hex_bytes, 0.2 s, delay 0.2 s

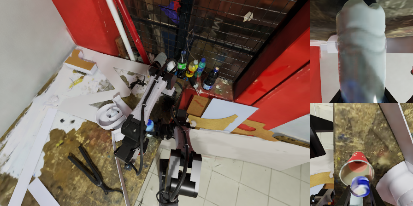R -84 763 128, -5 100 -7, -96 -3 26, 28. L -36 788 237, -90 38 20, -23 -2 -97, 49. Camera 895, 0 90 44, 100 0 0

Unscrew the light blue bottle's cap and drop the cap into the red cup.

8087FE7F1800800800CE38008008008008008008FC
